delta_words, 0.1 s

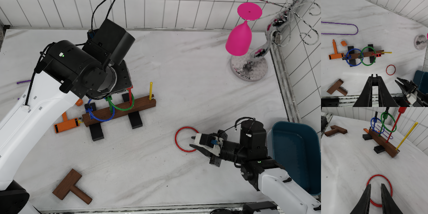R 155 761 239, -82 45 36, 29 -21 93, 22. L -78 571 334, 12 89 43, 95 -23 23, 12. Camera 849, 6 90 42, 100 -6 0

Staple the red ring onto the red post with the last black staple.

R right 4 down 13 near 10 tipnear 6 ccw 3 tipright 1 close 1 L left 12 down 11 away 7 tipaway 2 ccw 4 tipleft 8 close 12
